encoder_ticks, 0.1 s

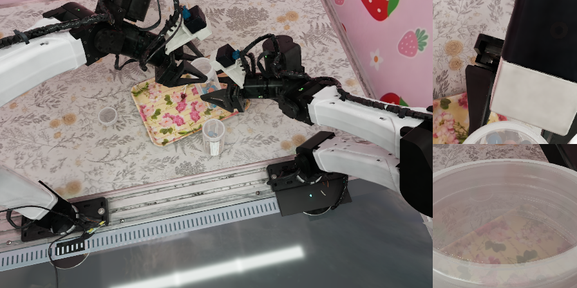R joints 24 55 17 13 -41 -16, 210 -89 152, 35 88 -32, 92 -38 -3, 54. L joints -46 95 79 -34 39 31, 218 -72 221, -11 -80 -59, -99 8 8, 56. Camera -146 -33 710, 35 -8 -93, -20 -98 1
2324,2678,2246,2191,1576,1870,54,1523,3131,2945,1661,2489,2404,56

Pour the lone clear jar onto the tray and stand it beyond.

2456,2586,2201,2245,1931,2012,40,1483,3074,2897,1738,2329,2190,40
